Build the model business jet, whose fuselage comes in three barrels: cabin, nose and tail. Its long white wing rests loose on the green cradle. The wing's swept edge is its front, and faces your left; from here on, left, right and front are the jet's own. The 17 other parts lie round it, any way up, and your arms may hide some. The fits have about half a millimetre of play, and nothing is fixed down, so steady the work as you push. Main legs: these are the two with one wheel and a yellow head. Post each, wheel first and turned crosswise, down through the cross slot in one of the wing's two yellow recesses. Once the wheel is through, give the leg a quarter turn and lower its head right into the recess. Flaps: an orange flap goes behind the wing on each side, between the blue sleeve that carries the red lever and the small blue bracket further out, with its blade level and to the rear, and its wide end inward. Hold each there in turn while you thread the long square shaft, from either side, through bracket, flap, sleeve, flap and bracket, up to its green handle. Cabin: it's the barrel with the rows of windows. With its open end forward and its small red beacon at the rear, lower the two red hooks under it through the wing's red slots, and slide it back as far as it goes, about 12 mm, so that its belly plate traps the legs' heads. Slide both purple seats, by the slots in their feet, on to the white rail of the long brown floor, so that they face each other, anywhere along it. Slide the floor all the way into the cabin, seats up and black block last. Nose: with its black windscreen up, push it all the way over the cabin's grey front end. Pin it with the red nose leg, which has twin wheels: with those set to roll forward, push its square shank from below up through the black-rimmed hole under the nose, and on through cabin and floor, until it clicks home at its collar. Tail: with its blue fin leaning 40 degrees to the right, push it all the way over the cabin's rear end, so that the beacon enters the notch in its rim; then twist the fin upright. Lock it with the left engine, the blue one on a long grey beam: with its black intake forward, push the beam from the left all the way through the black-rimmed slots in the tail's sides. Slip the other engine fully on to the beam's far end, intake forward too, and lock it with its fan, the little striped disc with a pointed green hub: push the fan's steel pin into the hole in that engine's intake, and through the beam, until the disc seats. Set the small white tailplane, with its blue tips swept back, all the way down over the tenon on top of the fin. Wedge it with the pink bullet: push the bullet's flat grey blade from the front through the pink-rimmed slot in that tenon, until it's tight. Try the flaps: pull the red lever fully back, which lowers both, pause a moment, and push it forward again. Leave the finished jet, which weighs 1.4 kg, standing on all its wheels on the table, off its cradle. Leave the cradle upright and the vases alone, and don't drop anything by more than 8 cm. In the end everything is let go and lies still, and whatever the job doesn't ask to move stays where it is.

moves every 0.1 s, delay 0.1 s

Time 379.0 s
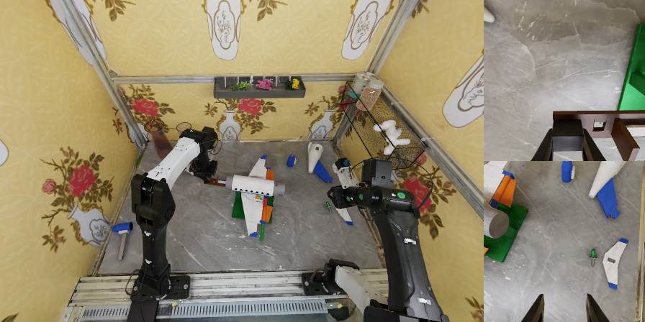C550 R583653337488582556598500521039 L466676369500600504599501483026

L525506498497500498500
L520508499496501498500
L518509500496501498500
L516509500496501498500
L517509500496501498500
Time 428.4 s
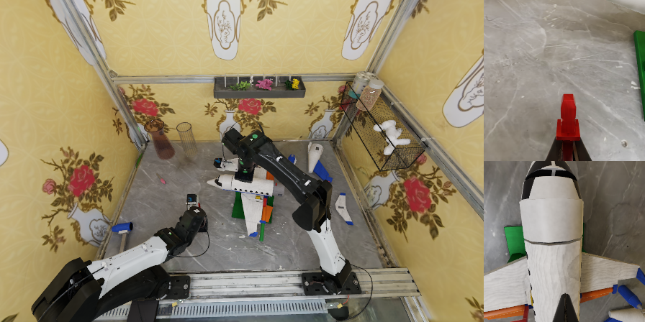C550 R504664363493597524518478596000 L459696338506564576600492499009

L519480516516499496491
L519481515516500496491
L520481514516500496491
L520481514515500496491
L519480515515500496491
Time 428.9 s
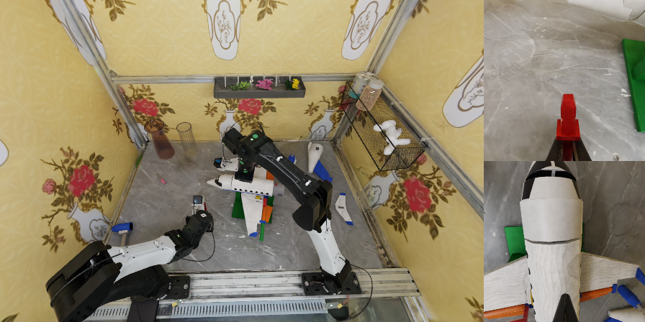C550 R504664363493597524518477596000 L465698340507557582600494496009

L518480515514500496491
L516480514514501496491
L515480512513501496491
L515481511512501496491
L515481511512501497491
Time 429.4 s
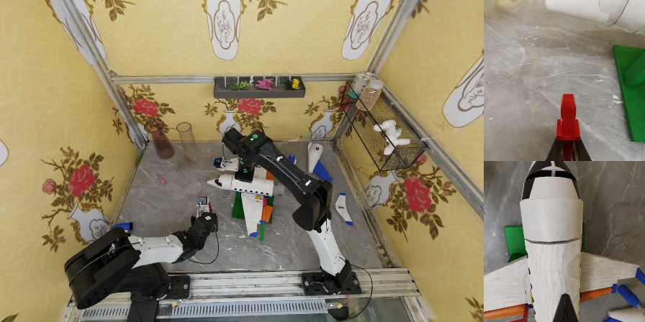C550 R504664363493597524518477596000 L468698343508551585600494494009

L514482510511501497491
L511481509509500497491
L509481508508500497491
L507481507508500497491
L507482507507500497491
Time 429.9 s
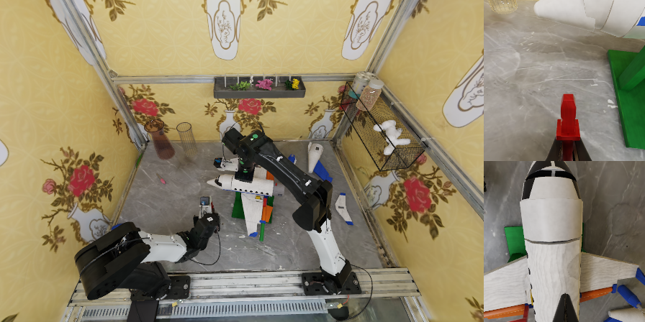C550 R504664363493597524518477596000 L470698344509548587600494493009

L507483506507500497491
L506484506506500498491
L506486505505500498491
L505489504504500498491
L504490504503500498491
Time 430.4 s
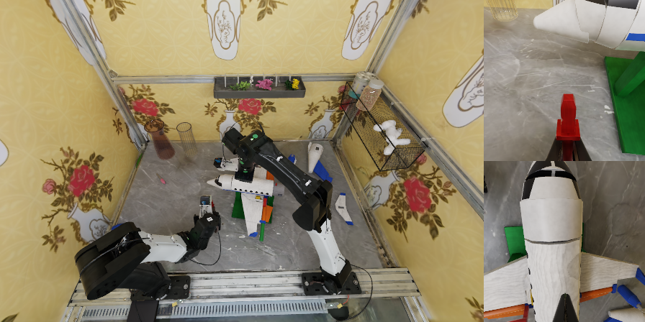C550 R504664363493597524518477596000 L471696344509545589600494493009

L504492503
L503494503
L502496501
hold
hold
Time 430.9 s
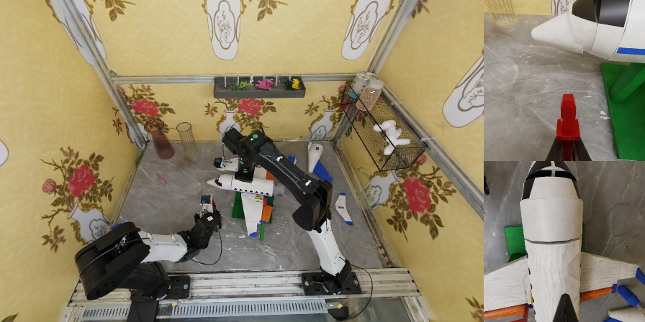C550 R504664363493597524518477596000 L472694345510543590599493493009

hold
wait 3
L504503501501501500491
L509505503503501501491
L513507505505502501491
L514507506506502502491
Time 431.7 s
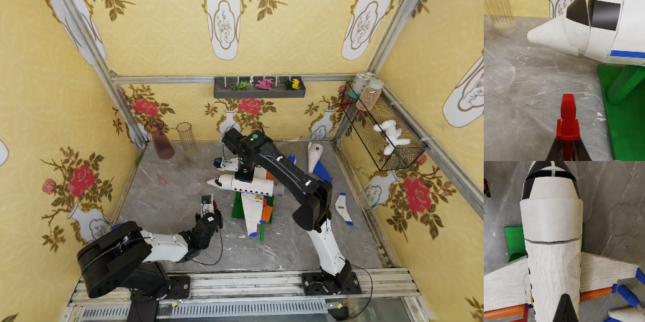C550 R504664363493597524518477596000 L474695346511541590599493491009

L514503508508502500491
L515500510509502499491
L516500511509502499491
L516500510509502499491
L516500510509502499491
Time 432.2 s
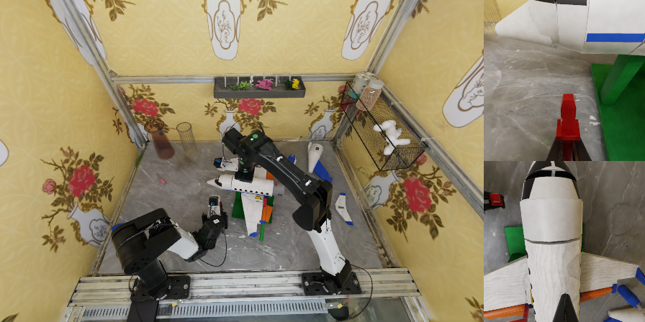C550 R504664363493597524518477596000 L480698349513535593599496488009

L515501509509502500491
L514502509508502500491
L513502508508502500491
L509501508507502500491
L504501508506501500491
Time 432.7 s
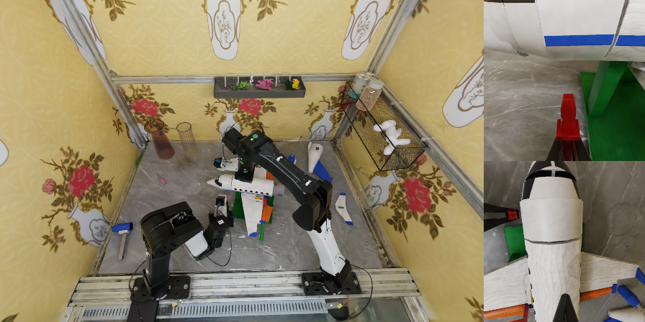C550 R504664363493597524518477596000 L486700352515527595599498485009

L502501507504501500491
L501502507503500500491
L501503506503501501491
L500506507
L499507507502501502491
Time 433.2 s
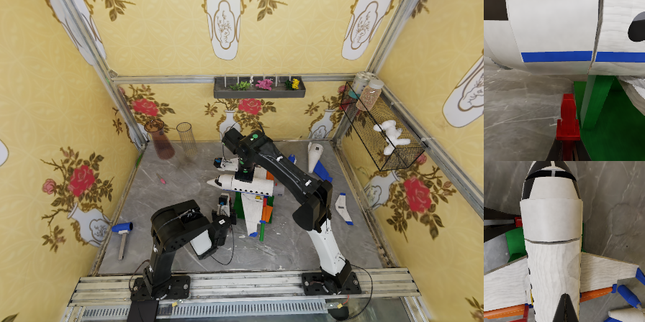C550 R504664363493597524518477596000 L488698355516521596599498484009

L499507508
L500507507
L500507507501501501491
L500507506
L499509506
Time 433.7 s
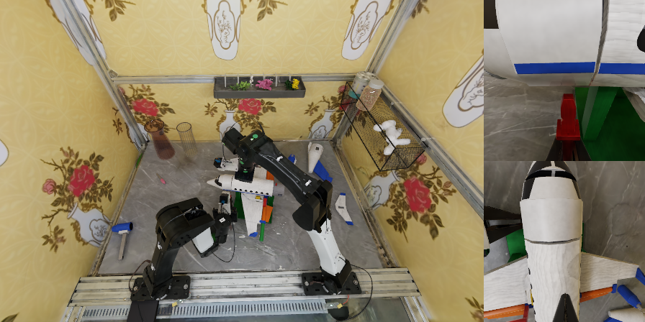C550 R504664363493597524518477596000 L489698358515518597599498485009

L498508506500502502491
L498508507501502502491
L499509507
L500509506
L500507507501502501491
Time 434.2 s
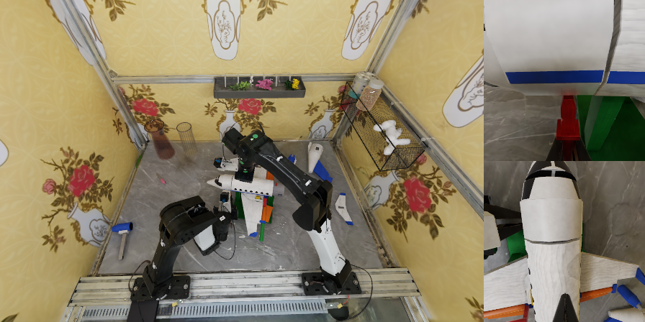C550 R504664363493597524518477596000 L489698360515517598599499485009

L500507508
L500506510502502500491
L500504510
L501503510503502499491
L501502511503502499491
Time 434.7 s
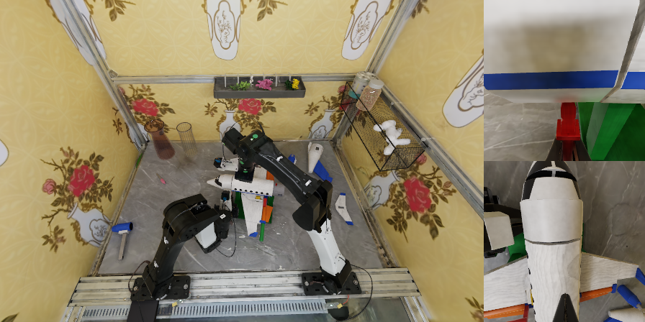C550 R504664363493597524518477596000 L489699363515516598599500485009

L501502508502502499491
L499502504
L499502501
L499502501
L499502501
L499502501
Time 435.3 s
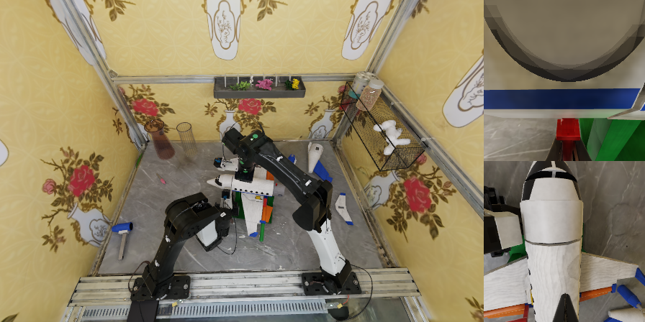C550 R504664363493597524518477596000 L490699365515514598599499485009

L499502501
L499503500
L499503499
L499503499
L499503499
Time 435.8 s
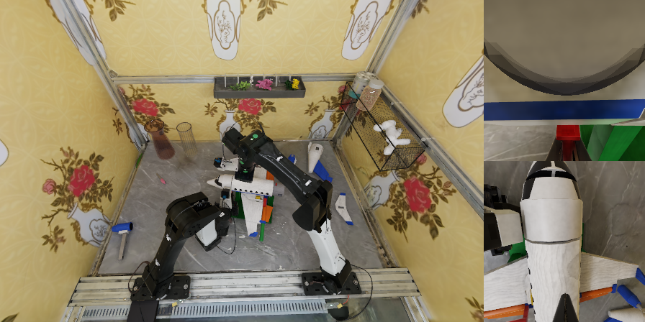C550 R504664363493597524518477596000 L490699366517513598599498484009

L499503499
L499503499
L499501499
L499499499
L499497499
L499496500
L499494500
L499492500
L499490501
L500488501501500500491
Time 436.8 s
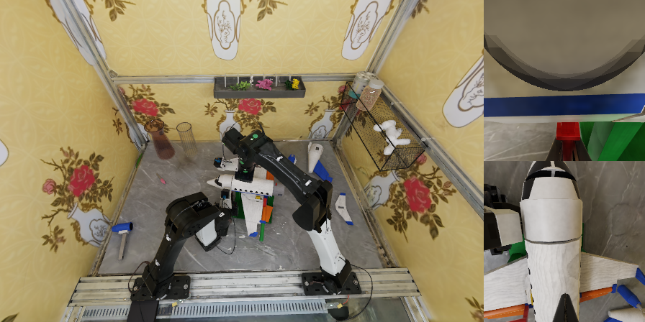C550 R504664363493597524518477596000 L489700365517514598599499483009

L500488501
L500489501
L500489501
L500489501
L500489501
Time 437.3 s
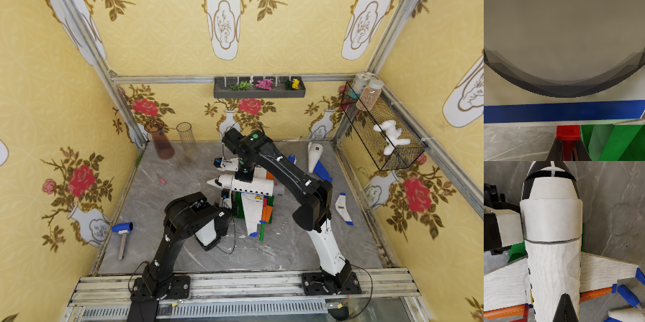C550 R504664363493597524518477596000 L489699366517514598599500483009

L500490501
L500493501
L500496501
hold
L500502500
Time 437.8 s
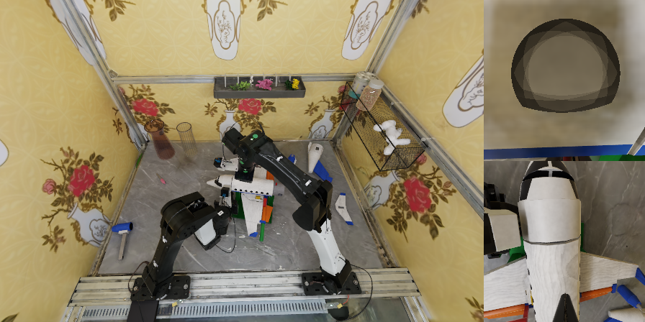C550 R504664363493597524518477596000 L490696366518512598598499482009

hold
L500502500
L500502500
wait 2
R500505500 L500499500
R500510500 L501496500500500499491
R500515499500499499500 L501493501
R500515499 L501491501501499498491
R499510500 L501491501
R498507501 L501490501502500497491
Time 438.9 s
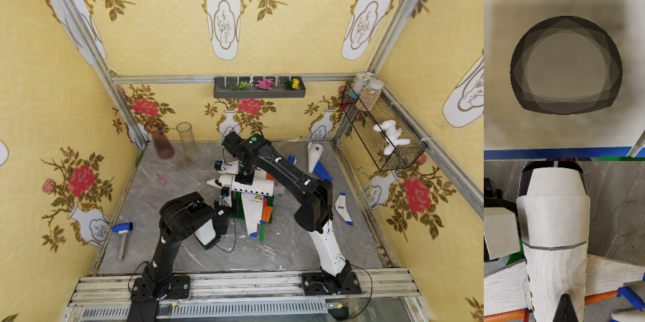C550 R504668362494597523517479596000 L490696366517513598598499483009

R498506500 L501488501503500497491
R499506500 L501487501503499497491
R499509499 L501484501503499496491
R499512499 L501483502503499496491
R499514499 L502481502504499495491
